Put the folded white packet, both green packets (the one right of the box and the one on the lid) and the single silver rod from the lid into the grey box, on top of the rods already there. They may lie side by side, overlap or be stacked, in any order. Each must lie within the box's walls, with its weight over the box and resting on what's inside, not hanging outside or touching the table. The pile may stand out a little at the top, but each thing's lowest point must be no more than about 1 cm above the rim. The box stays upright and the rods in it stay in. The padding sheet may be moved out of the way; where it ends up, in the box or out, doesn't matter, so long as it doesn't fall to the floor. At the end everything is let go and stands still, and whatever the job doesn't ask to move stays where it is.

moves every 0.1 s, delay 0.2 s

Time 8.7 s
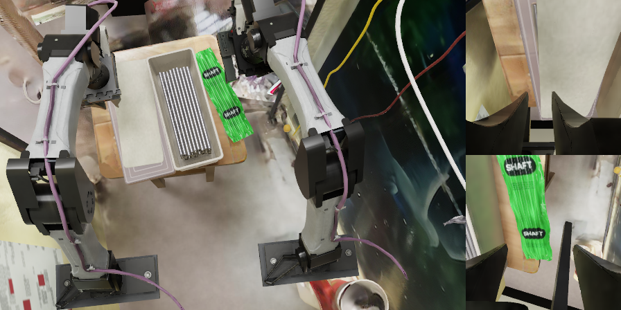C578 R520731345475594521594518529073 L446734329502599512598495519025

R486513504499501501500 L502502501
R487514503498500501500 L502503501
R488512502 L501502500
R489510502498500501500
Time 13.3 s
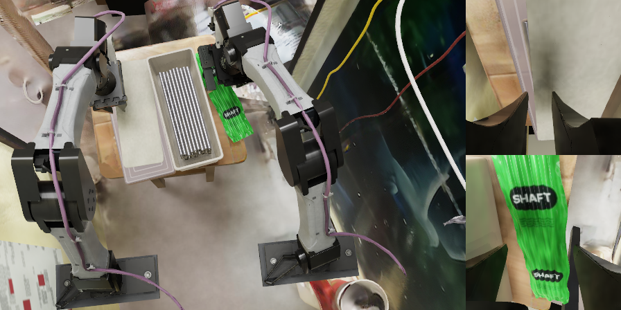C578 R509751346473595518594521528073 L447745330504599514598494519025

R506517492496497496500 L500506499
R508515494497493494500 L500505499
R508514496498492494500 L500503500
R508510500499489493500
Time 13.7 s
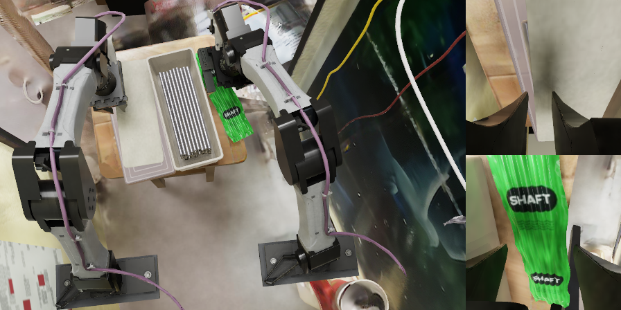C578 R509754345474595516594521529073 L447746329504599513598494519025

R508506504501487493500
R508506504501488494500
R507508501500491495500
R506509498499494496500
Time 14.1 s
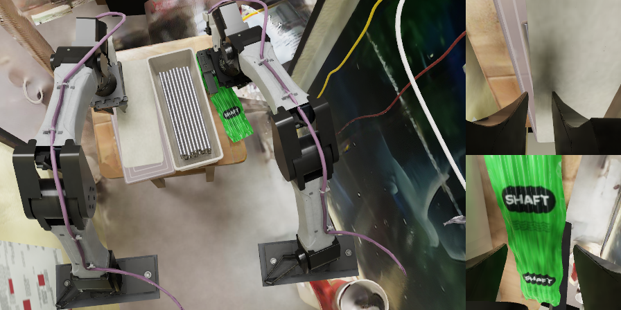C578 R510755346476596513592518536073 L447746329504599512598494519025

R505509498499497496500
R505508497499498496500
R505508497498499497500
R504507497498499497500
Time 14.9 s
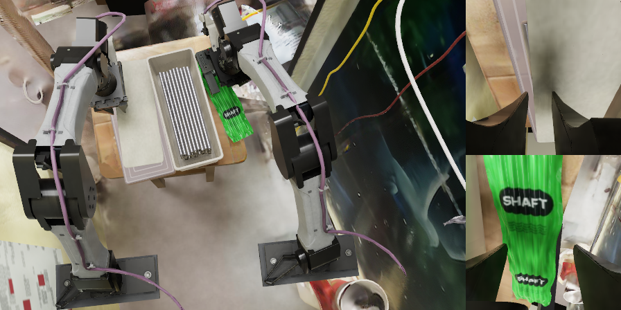C578 R511755347477597513589515543073 L448747329504599512598494519025

R503506498
R503506498
R501501496498500500500
R500496494497500502500
R495498493496500507500
R491500493494500511500
R492504493495500511500
R493507494496500509500
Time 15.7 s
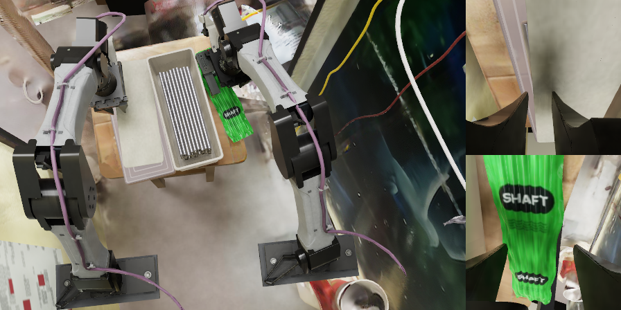C578 R511755346477597511589516543073 L448747329504599512598494519025

R495507494497500506500
R496507494497500505500
R497505495497501505500
R497501496498501505500
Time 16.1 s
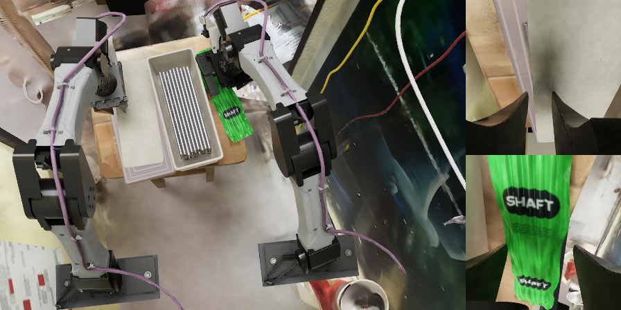C578 R510757345473596509588521543073 L448747329504599512598494519025

R497500496498501505500
R497500496498501505500
R499499497500501502500
R502498499501501499500
R503498499
R505496500503501495500
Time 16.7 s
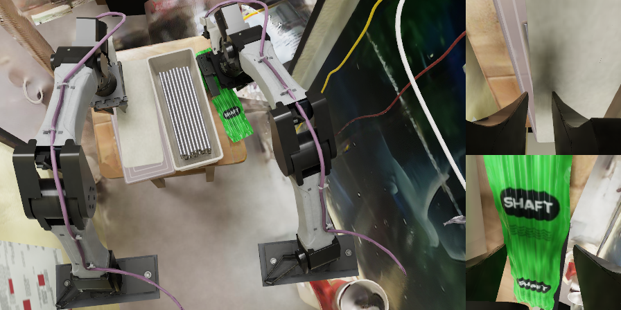C578 R510758345472596508588522543073 L448747329504599512598494519025

R507495501504500492500
R508495501504501492500
R507495502504501493500
R507496502504500494500
R507496501504500494500
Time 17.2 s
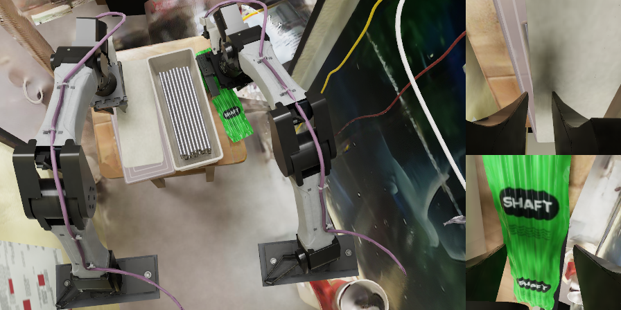C578 R510758345473596509588521542073 L448746329504599512598494519025

R507496501503500494500
R507496501503500494500
R507496502504500494500
R507496502504500494500
R507496501503500494500
R505496501503500494460 L500500500500501500476
R503496501504500494460 L500500500500501500476
R506497503504501493460 L500500500500501500490
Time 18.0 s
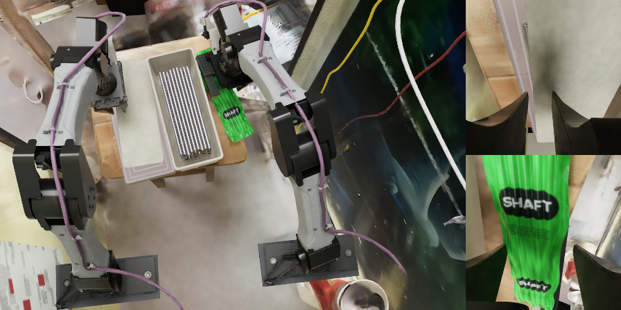C578 R509758345473596508588521543065 L448746329504599513598494519018

R506498503503501494460 L500500499500500500493
R507494503503505495460 L503486497500500500493
R507490503502508497460 L507471495500500500493
R507486503502511498490 L510458496
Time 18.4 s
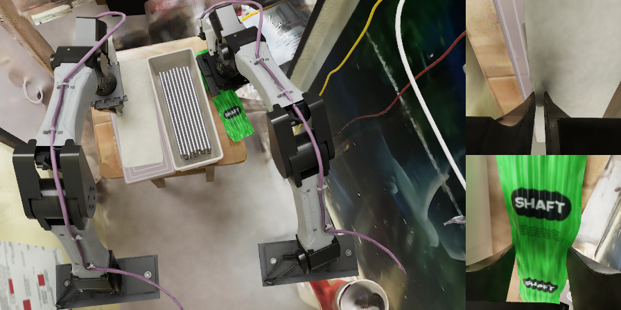C578 R508757344474596509588520543055 L448746329504599513598494519008

R507483503501513499490 L517455498503498502493
R507479504501515501490 L523453499504495503492
R506475504501516502490 L527453498504493504492
R505475504502513502490 L531461499504492504492
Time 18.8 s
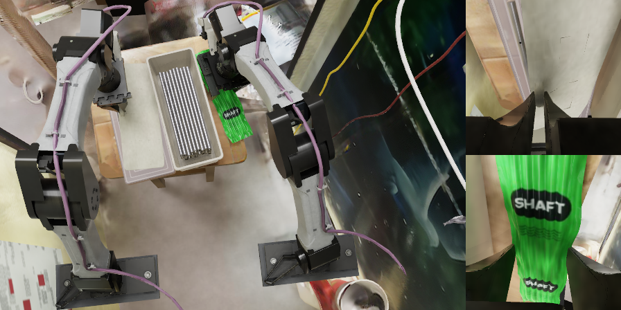C578 R509757344475597509590520538055 L452738328504600508598495518009

R505475505503510502490 L534469502505492504492
R505475505504508502490 L536475502504491504492
R505475506504507502490 L537483503502491503492
R505475505504506502490 L537492505501491503492
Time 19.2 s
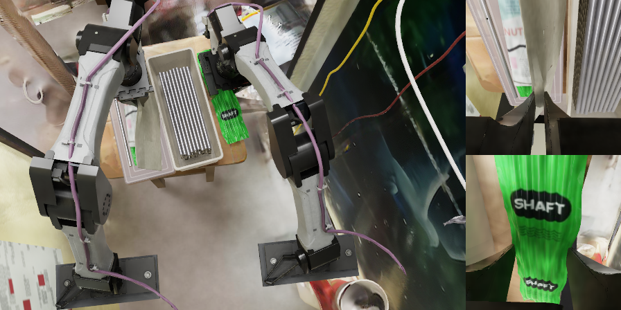C578 R508757344476597509593520532055 L465727328501599511598497521009

R505475505504506502490 L537500506499492504492
R504476506505504502490 L535504507499493503492
R500477507505503503490 L531505509500494502492
R496480505504500504490 L525505508500495502492
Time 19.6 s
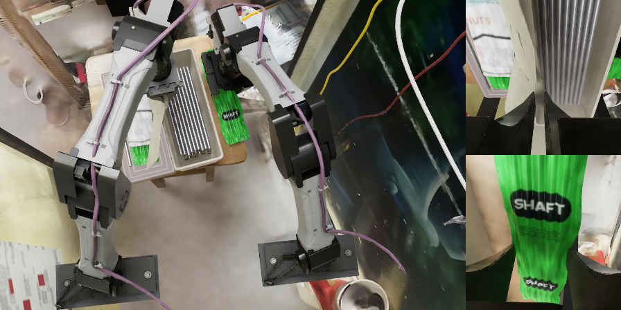C578 R510757344478597509594519528055 L477723329499599512597499524009

R494488502502499503490 L519505506500495502492
R495495501 L515505505500496502492
R495499500 L507503502500497502492
R495499501 L501506501500497502492
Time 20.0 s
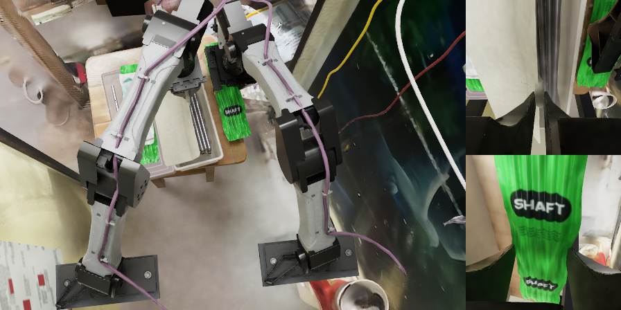C578 R511752345478597513595519526055 L489725332498599512597499526009

R496499502 L498508500500497502492
R496499503 L496511498499498502492
R497500503 L496514497499498502492
R498500503 L496513496498498503492
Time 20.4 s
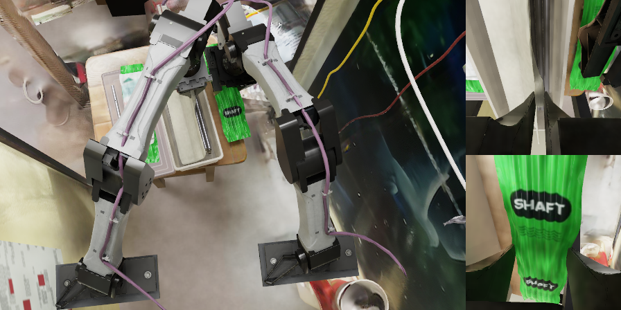C578 R511752344476596512595520526055 L491726333498599512596499527009

R500502501 L496509496499498502492
R500502501 L497507497
R500503500 L496506495
R500503500 L495502495
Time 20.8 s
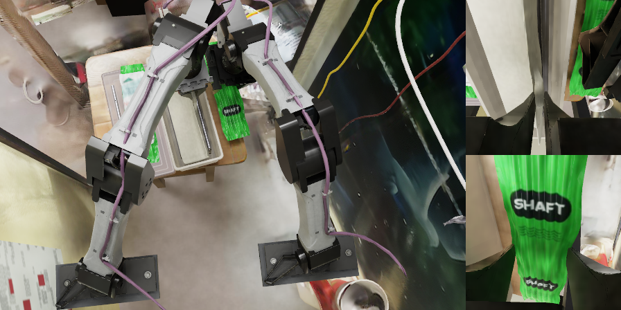C578 R510751345476596513594520526055 L492730334497599511596499528009

R501503500 L495500495
R501503499 L496499496
R500503500 L496498496
R500503499 L496498496
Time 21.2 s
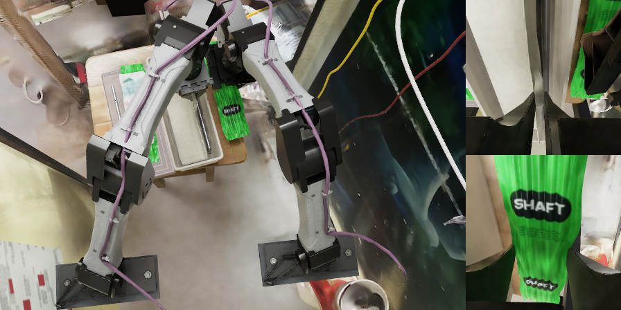C578 R510751345476596513594520526055 L492732333497599510596500528009

R500503500 L496497497
R501503500 L498496498
R501503500 L499495499
R500503499 L500495500
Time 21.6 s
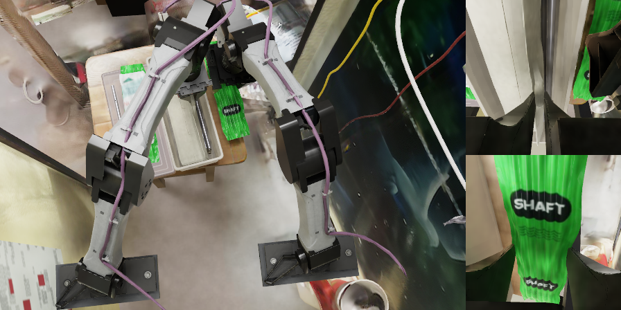C578 R510751345476596514594520526055 L491732333495599510596502529009

R500503499 L500496500
L500498500
hold
hold
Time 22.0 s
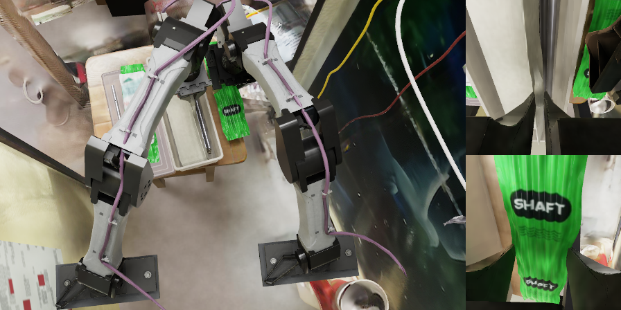C578 R510751345476596513594520526055 L491732332496599510596501529009

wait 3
L500500500500501500514
L500500500500501500514
L500500500500500500512
hold
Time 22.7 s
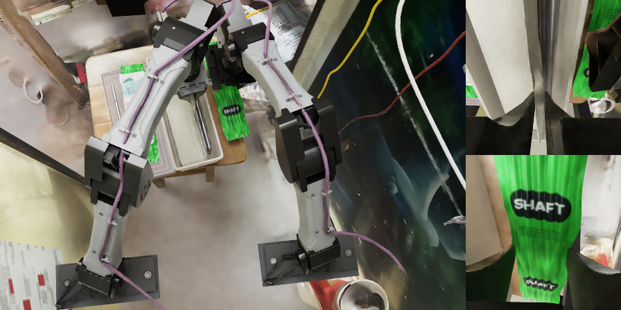C578 R510751345476596513594520526055 L491731332496599511596501529016

hold
hold
L493486499
L487473497501500499500
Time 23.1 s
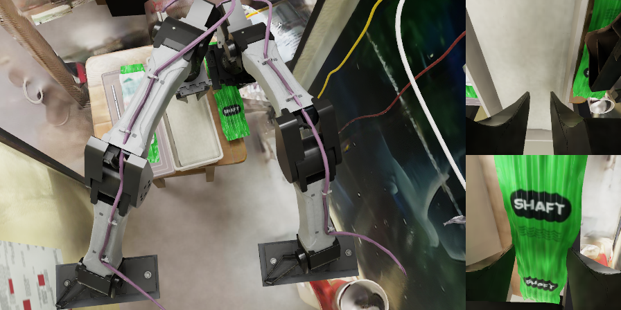C578 R510751345476596513594520526055 L491731332496599511596501529022

L486467500503500498500
R501486498500500499490 L477472501506501495500
R502471496501500498490 L464483500506500494500
R502457496502500498490 L454494494503500494500
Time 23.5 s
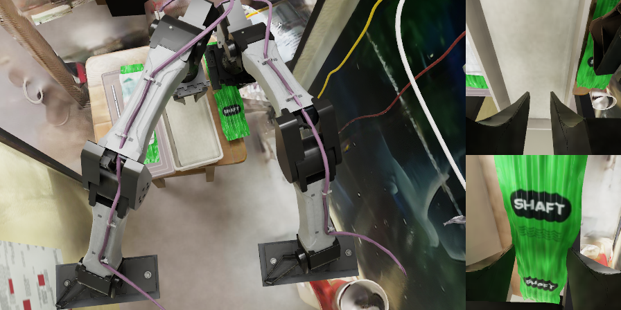C578 R510751345476596513594520526055 L490727330495599509596502529022

R500446499505500498490 L453501491501500494500
R497437501507500498490 L456504489500502493500
R496431501509500499490 L459503489501503493500
R487435497509500498490 L459502490502503492500
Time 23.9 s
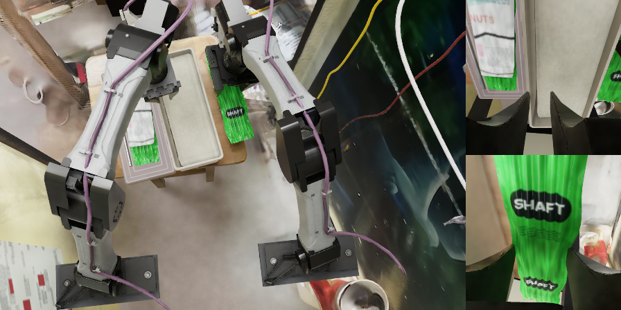C578 R512745342480598507595518525055 L475722329499598518595495531022

R479441492509500497490 L459502490502503492500
R473449488509501496490 L460502490502503492500
R467462484508502495490 L466513491501504492500
R465474483507503495490 L472522493501504493500
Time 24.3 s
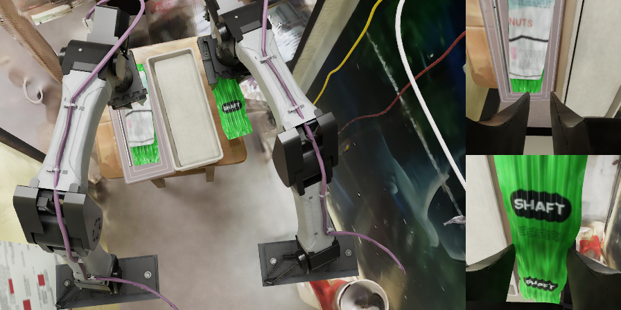C578 R509732341483598509595514527055 L462722326504598521594490532022

R467482485506504494490 L477527492500504493500
R478489490504504495490 L485522493499504494500
R486500495503505495490 L492520496500503495500
R492507497502505495490 L498519500501503496500
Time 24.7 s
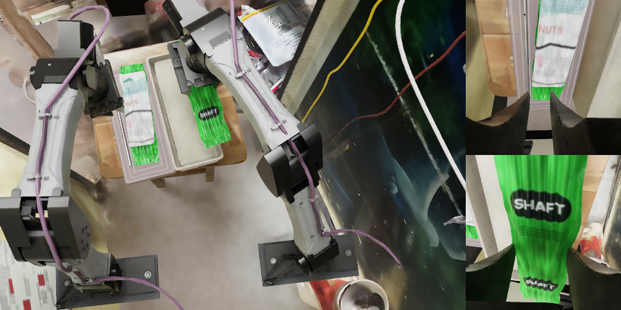C578 R495723334487598514595508531055 L450728323509597523594484532022

R495508498502504495490 L500520499500502496500
R494507498502503496490 L499518499499501497500
R494506497502502497490 L499516499499501497500
R495507497501502497490 L498514500499501497500
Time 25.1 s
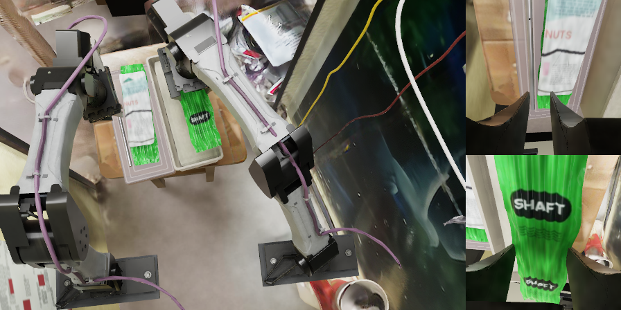C578 R492725332490598515596505529055 L449733322510597524594483529022

R497507497501503496490 L498514499498501497500
R499509496500503496490 L498514500498501497500
R498508496500502496490 L498516500498500497500
R498508496501502496490 L498517499498500497500
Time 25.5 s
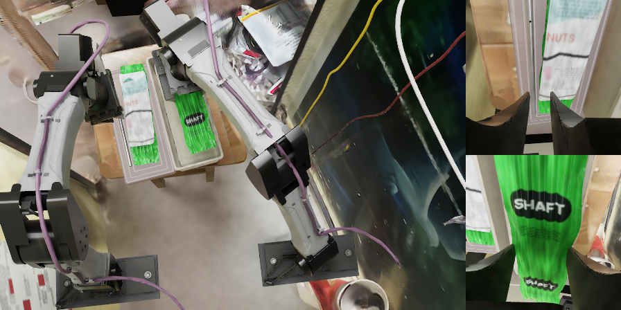C578 R489726331491598516596505529055 L449736322510596525594483529022

R500507497501502496490 L499515498497500497500
R501506497500502497490 L499512498497500497500
R503505498500502497490 L498510500498500497500
R504505498500502497490 L498509500498500497500
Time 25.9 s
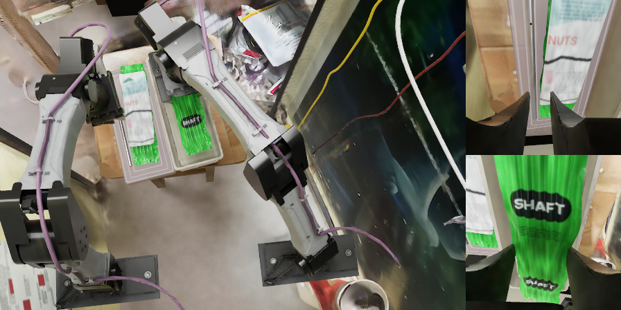C578 R487727331491598517596504529055 L449738322510596525594482529022

R504505498500501497490 L498509499497500497500
R504504498500501496490 L498509499497500497500
R503502499500501497490 L499509500497500497500
R502501499 L500507500498501498500
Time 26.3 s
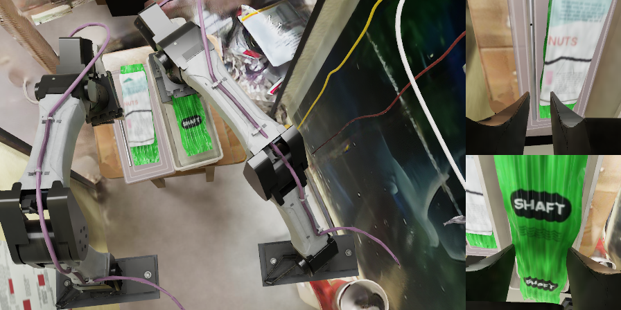C578 R488728331492598516596503528055 L449739322511596525594482529022

L501504500
hold
hold
hold
